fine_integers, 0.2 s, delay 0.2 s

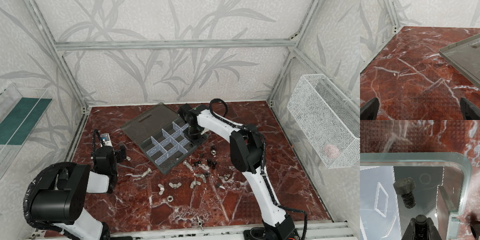R 426 -57 30, 14 -3 -99, -76 -64 -9, 13. L 384 342 81, 90 27 -35, 27 -96 -7, 93. Camera -120 36 816, 67 -3 -74, -5 -100 0
42601,-5721,2968,-28016,13211,-2186,1275,38430,34219,8091,-24041,-2645,-16517,9280

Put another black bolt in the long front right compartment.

43051,-5451,3297,-27965,12902,-2362,0,38435,34223,8102,-24035,-2645,-16521,9280
